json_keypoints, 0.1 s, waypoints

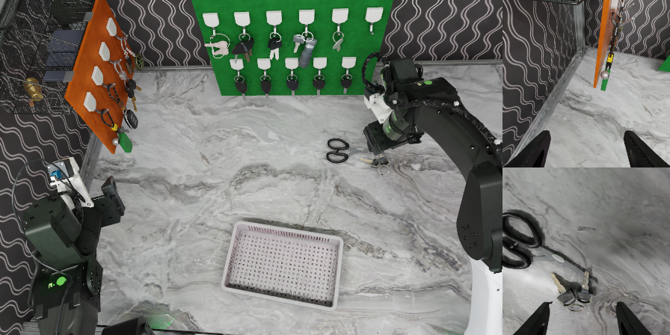R 468 -183 64, 21 9 -97, 41 -91 1, 59. L 279 399 217, 86 28 -44, 31 -95 0, 68. Camera -3 -1 868, 44 13 -89, 7 -99 -11
{"right": {"points": [442.8, -193.3, 180.7, 451.8, -146.5, 63.7, 484.5, -218.8, 64.1]}, "left": {"points": [176.6, 365.7, 269.8, 292.8, 357.0, 217.2, 265.8, 440.4, 216.9]}}

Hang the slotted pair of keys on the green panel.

{"right": {"points": [439.4, -189.8, 158.8, 436.4, -147.7, 39.6, 472.0, -219.5, 40.2]}, "left": {"points": [176.4, 365.3, 267.9, 293.1, 358.2, 216.7, 265.4, 441.1, 216.6]}}
